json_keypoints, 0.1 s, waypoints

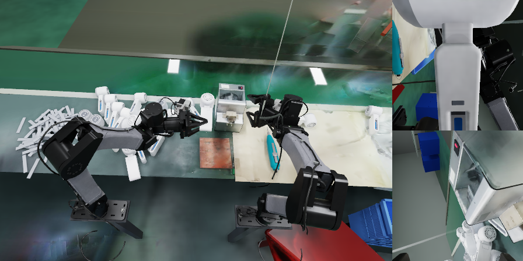R 380 -252 207, 78 51 -36, -36 -10 -93, 76. L 271 -68 221, 12 -99 -1, 2 -1 100, 21. Camera -173 -40 851, 55 0 -84, 4 -100 2
{"right": {"points": [285.9, -312.8, 250.9, 397.0, -246.9, 251.7, 362.3, -256.9, 163.0]}, "left": {"points": [257.0, 51.3, 222.5, 271.9, -68.0, 241.5, 271.1, -67.7, 200.7]}}

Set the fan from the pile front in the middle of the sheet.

{"right": {"points": [265.4, -288.7, 266.4, 366.9, -211.5, 287.7, 346.4, -218.5, 194.2]}, "left": {"points": [256.3, 51.2, 223.5, 271.7, -68.0, 231.7, 271.2, -67.7, 211.7]}}
